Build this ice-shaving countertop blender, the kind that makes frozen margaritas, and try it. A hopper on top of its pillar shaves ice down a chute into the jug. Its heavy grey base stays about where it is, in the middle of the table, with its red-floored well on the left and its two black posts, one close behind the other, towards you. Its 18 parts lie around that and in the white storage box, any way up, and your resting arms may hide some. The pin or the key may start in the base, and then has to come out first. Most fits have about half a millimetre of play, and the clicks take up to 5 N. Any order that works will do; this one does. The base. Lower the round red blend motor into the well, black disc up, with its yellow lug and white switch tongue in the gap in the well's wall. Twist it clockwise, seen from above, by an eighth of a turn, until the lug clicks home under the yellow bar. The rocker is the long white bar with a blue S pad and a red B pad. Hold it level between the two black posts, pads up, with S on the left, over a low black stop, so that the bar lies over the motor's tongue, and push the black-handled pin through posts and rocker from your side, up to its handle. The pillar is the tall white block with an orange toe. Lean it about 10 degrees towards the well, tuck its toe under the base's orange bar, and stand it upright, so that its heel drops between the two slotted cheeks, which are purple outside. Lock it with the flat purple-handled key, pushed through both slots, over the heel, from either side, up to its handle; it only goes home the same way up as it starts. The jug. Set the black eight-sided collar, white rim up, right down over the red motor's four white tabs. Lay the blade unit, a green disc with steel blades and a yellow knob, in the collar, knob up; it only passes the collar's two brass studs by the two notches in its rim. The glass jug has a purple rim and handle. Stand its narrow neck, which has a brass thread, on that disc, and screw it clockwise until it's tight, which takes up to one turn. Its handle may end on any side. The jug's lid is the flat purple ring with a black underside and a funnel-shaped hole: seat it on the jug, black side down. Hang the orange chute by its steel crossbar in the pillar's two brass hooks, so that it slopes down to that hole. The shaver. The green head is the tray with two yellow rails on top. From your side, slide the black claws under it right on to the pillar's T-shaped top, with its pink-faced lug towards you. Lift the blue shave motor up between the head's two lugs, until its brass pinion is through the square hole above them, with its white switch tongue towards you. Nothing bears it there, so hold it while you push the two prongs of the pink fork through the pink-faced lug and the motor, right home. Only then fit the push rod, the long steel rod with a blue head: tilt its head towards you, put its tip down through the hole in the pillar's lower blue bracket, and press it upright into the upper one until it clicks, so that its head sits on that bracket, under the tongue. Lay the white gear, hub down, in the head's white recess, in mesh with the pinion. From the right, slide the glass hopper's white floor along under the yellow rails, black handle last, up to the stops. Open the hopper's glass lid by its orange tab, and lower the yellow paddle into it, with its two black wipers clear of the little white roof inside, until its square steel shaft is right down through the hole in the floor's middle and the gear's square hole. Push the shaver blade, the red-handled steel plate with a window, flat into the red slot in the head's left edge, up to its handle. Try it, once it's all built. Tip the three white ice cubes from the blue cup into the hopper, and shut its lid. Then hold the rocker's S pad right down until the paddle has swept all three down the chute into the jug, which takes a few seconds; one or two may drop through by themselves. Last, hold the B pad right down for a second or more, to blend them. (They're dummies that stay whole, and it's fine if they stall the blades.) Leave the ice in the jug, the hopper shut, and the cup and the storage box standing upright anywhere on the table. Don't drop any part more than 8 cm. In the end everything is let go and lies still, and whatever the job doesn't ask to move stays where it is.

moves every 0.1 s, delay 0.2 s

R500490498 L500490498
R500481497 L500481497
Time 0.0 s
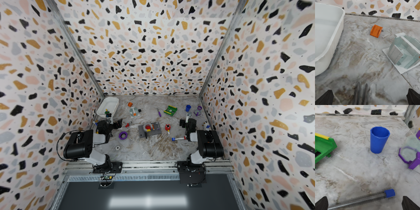C551 R572711380512545588599492490094 L410709380517539591598481490096

R500461495 L500461496
R500446496 L499447496
R497441511495499501500 L498445510493499501500
R493446522487498502500 L497453523484498501500
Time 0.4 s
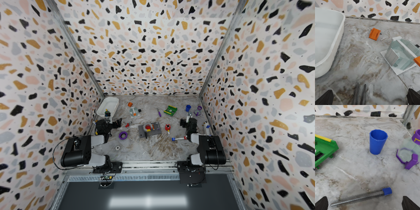C551 R572705378512545589599493490094 L410702379517537591598482489096

R490454524478497503500 L498461526475497501500
R487462515473496503500 L501469518470497502500
R485465499471496504500 L503472501467497503500
R484465487470496504500 L503472488465497505500
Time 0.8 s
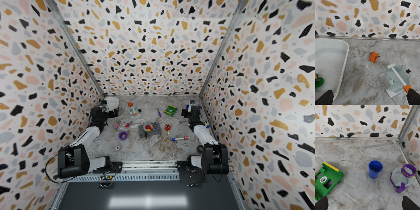C551 R572679388511547588599493491094 L409676390514541590598483492096

R484465472470496504500 L504471472466497506500
R484464464470496504500 L504471461466498507500
R485468452470497504500 L504476448467499508500
R486471444471497504500 L503479441467499509500
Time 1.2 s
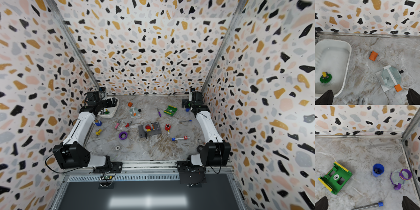C551 R568660390507563577600494496094 L410657392510560579599486498096

R488480439472498504500 L502487437469499509500
R490485439474498503500 L500490437472500508500
R492493446478499503500 L498499443475500507500
R493497453481499502500 L497501451479500506500
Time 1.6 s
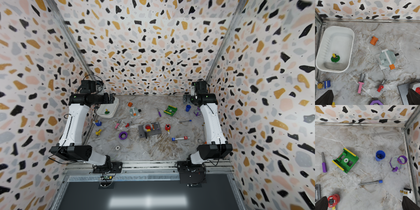C551 R565644379503577564600496500094 L412642380505576565600493501096

R495503466485499502500 L499507465484501505500
R495504479490499502500 L499508478489501504500
R496505488493499501500 L500508487492501503500
R497503493496500501500 L500505493495501502500
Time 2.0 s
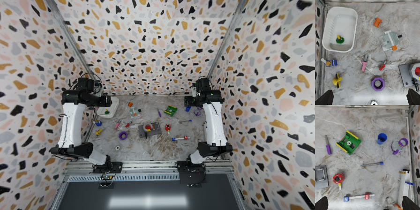C551 R564641368502585553600498501094 L411640368501585553600497502096

R497500496 L500503496497501501500
R497498497 L500502497
R497498498 L500501498
R497498499 L500501498
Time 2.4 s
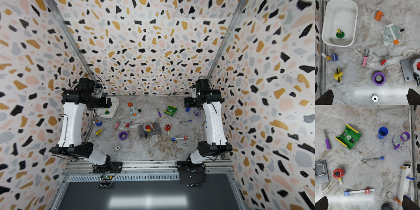C551 R563642366501587549600498501094 L411641366500587549600498503096

R497498499 L500501498
R497498499 L500501498
R497498499 L500501498
R497498499 L500501498
R497498499
R498499499
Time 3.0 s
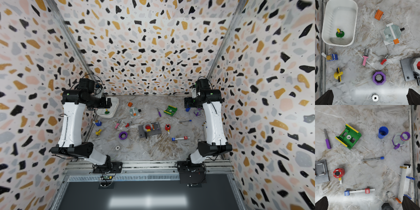C551 R563642366501587549600498501094 L411641366500587549600499502096

hold
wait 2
R494507503499499501495
R489514506498498501495
R481526509496498502492
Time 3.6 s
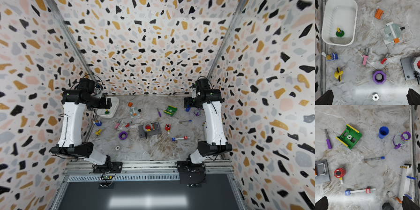C551 R563641366501587549600498501093 L411641366500588548600499502096

R477534512495498502495
R480529512497499502500
R480529512498499501495
R480531511499500501495
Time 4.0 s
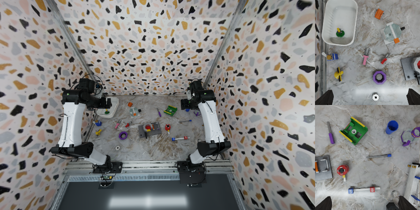C551 R557650367498590543600500505085 L411641366500588548600499502096

R479533510498499501500
R479534508498500501495
R479533507499500501495
R479534505499500500500
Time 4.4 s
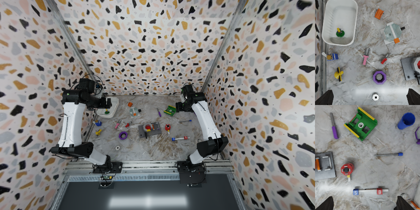C551 R549660369496593537600502508079 L411641366500588548600499502096

R480535502499500499494
R481535500499500499495
R483535499499500499500
R485535497499501499495
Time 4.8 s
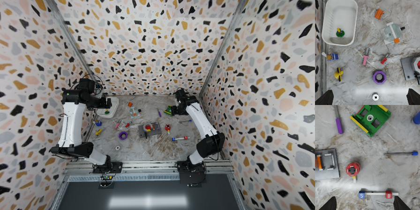C551 R541672368494594532599503510072 L411641366500588548600499502096

R485535495499501498495
R486535494499501498500
R487535491499500498500
R489537489499500497500
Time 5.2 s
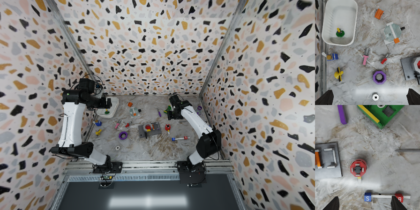C551 R535684365494596528599503512066 L411641366500588548600499502096

R490536489499500497500
R495523494
R499520500502502498500
R501521504502502498500
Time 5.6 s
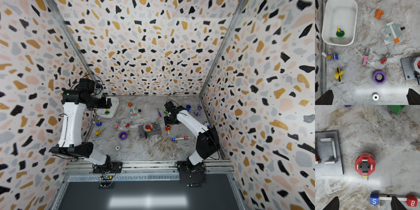C551 R529695360494597523599502515066 L411641366500588548600499502096

R502525502501501497500
R502524501
R503518501
R503515503
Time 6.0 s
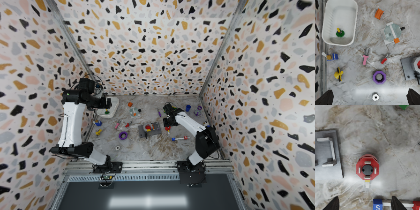C551 R528700360495597523599502514066 L411641366500588548600499502096

R504513504
R504515503
R505515502
R506515501
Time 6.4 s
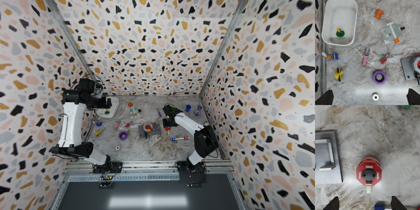C551 R527704361494597524599502514066 L411641366500588548600499502096

R506514501
R506511500
R506508500
R507507500500501497500
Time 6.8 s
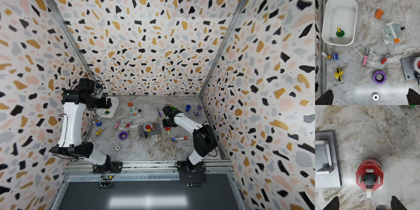C551 R527706361494597524599502514066 L411641366500588548600499502096

R507507499500501497500
R507507499500501497500
R508507498500501497500
R508507498499501497500
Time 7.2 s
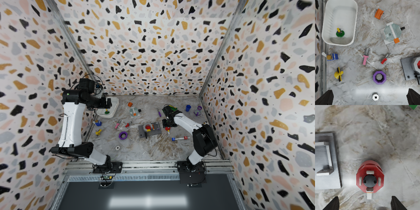C551 R527707362494597525599503514066 L411641366500588548600499502096

R508507498499501497500
R508506498499501497500
R507506498499501497500
R507506498499501497500
R507506498499501497500
R507506498499501497500
R507506498500501497500
R507506498500501497500
R506504498
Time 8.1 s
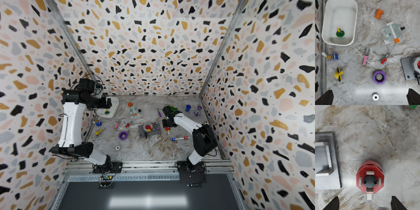C551 R527707362494597525599502514066 L411641366500588548600499502096

R504502500
R503502500
R503502500
R503502500
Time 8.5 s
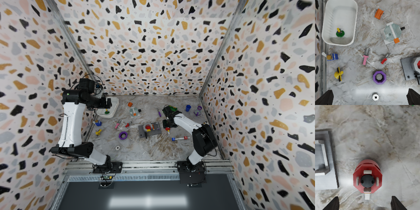C551 R528708361496597525599501514066 L411641366500588548600499502096

R503502500
R504502500
R503501499
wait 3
R500507504
R499513506502501499500
R499516508
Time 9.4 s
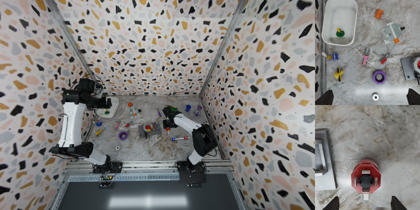C551 R528709361496597525599500514066 L411641366500588548600499502096

R499516508
R499512508
R498510507
R499509505
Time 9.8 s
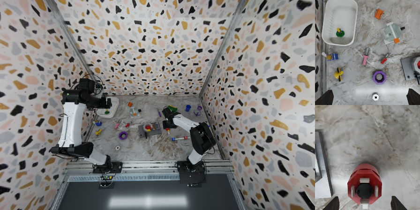C551 R528713362498597525599499513066 L411641366500588548600499502096

R499509505
R499509505
R500509505
R501506503
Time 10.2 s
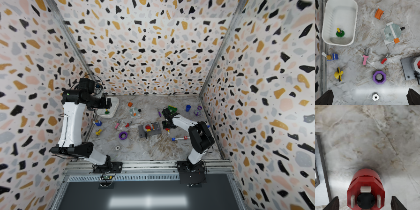C551 R528716363497597526599499513066 L411641366500588548600499502096

R501504502
R501502502
R501502502
R501502501
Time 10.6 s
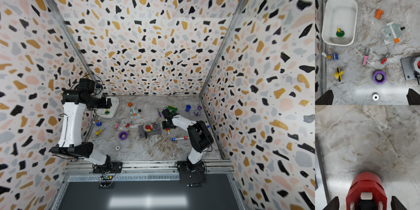C551 R528717364497596526599499513066 L411641366500588548600499502096

R501502501
R502502501
R501502501
R502502501
R502502501
R501502501
R501502501
R501502501
R501502501
R501502501
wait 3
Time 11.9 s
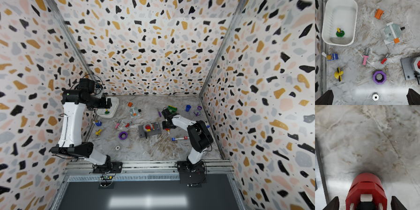C551 R528718364497596526599499513066 L411641366500588548600499502096

hold
R500499500501500499460
R500499500501500499460
R500499500501500499460
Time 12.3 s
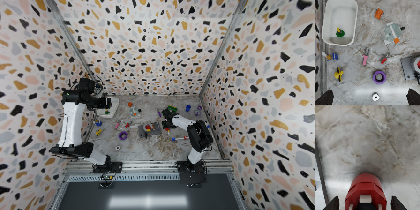C551 R528718364498596526599499512057 L411641366500588548600499502096

R500499500500499500460
R499499499500499500460
R499499499500499500460
hold
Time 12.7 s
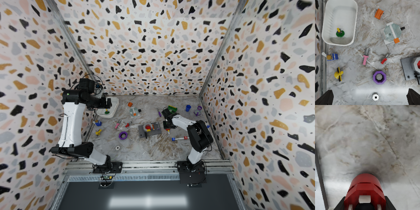C551 R528718365498596527599498512046 L411641366500588548600499502096

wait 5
R499490499
R499481499
R499468500
R498456502
R484454507502492502490
R471458508502485502490
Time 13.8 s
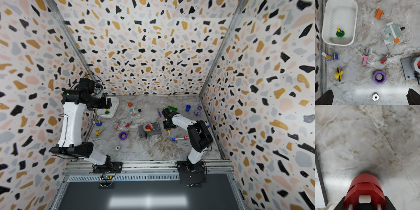C551 R529715364500597524599497513046 L411641366500588548600499502096

R474472504501486501490
R469483501498483501490
R466490499496480500490
R457489501496476500490
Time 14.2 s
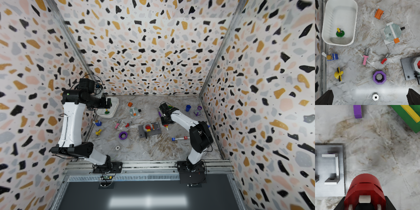C551 R522704367496596528597497524046 L411641366500588548600499502096

R451485501498473501490
R451483499498473502490
R453485496498473502490
R454486493498473502490
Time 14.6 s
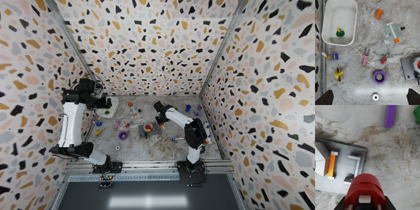C551 R510702369492597524589496545046 L411641366500588548600499502096

R453488491498472501490
R453489488498472502490
R456489488498474502490
R468492488497480502490
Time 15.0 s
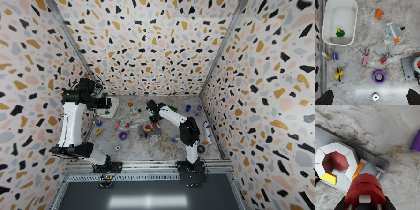C551 R496699369486597520574497567046 L411641366500588548600499502096

R476499490498485502490
R482506491498489502490
R483509492498490502490
R484509494498492503490
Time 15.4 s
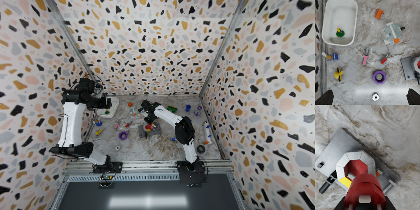C551 R487698367483597516559497580046 L411641366500588548600499502096

R487509496498495503490
R490508497499497503490
R492509497499498503490
R493511496499498503490
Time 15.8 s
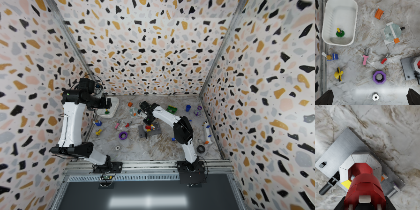C551 R485701366482597514554497584046 L411641366500588548600499502096

R492510497499498503490
R491509498499499503490
R491505498499499504490
R491504498499499503490
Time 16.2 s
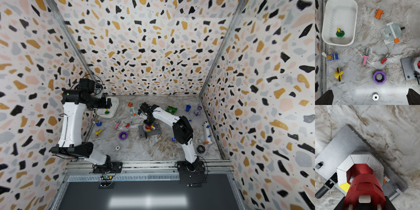C551 R485704365483598514554497584046 L411641366500588548600499502096

R493503497498499503490
R493501497498499503490
R493501497498499503490
R493501497498499503490
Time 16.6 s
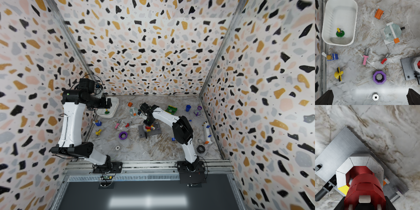C551 R485705366482597514554497584046 L411641366500588548600499502096

R493501497498499503490
R493501497498499503490
R494501497
R495500498
R497500498
R498500499
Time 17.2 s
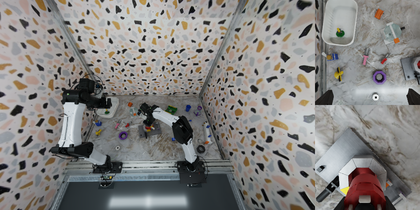C551 R484705365480597513553500585046 L411641366500588548600499502096

R498500499
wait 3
R497502499501500500490
R496504499502501501490
R497506499
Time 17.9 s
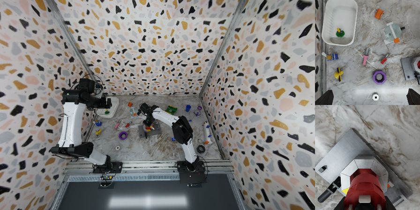C551 R483705365479597513553500585046 L411641366500588548600499502096

R500506500
R501501502
R501499503
R501500503
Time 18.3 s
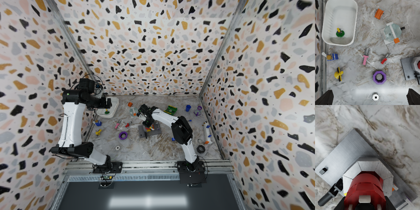C551 R482707364479597513552500586046 L411641366500588548600499502096

R501499503
R502499502
R502499502
R502499502
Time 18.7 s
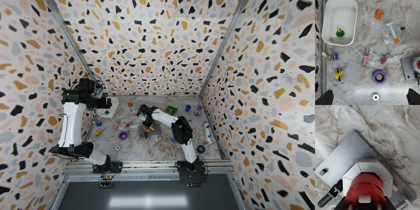C551 R482707364479597513552500585046 L411641366500588548600499502096

R502499502
R502499502
R502499502
R502500502
R502500502
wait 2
